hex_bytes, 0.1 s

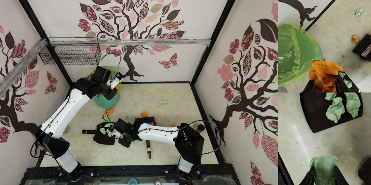R -95 808 299, -34 93 16, 38 -2 93, 34. L -155 586 507, 23 78 58, 70 28 -66, 31. Camera 901, 0 76 65, 100 0 0

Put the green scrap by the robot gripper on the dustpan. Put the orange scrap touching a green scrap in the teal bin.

8897458BB7A48838FEB518456C28598A380F79BBFC
